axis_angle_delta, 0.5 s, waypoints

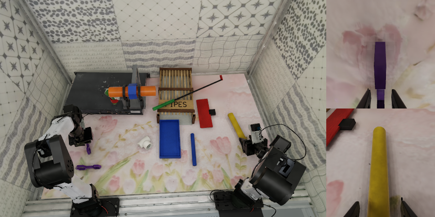R 267 -407 37, 80 17 -58, 19 -98 -2, 53. L 288 379 44, 8 3 -100, 25 -97 -1, 27. Camera -138 5 928, 57 -1 -82, -5 -100 -2

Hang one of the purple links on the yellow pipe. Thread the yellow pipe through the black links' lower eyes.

right position: 0.4 0.2 -2.1; rotation: -0.35 0.88 -0.32 1.5; gripper: 5.2
left position: -0.2 0.0 -2.0; rotation: 0.00 1.00 0.00 0.4; gripper: 2.7
